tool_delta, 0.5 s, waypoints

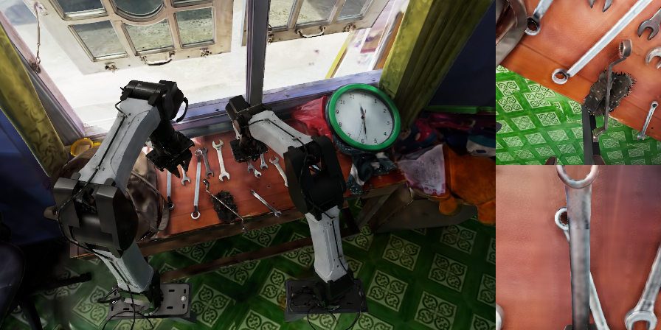R 8 796 507, -5 99 16, 95 -1 32, 10. L -165 662 380, 13 98 -12, 68 0 73, 23. Camera 848, 1 86 52, 100 -1 0

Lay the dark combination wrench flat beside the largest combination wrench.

R404622460501501500490 L500500499501500500501
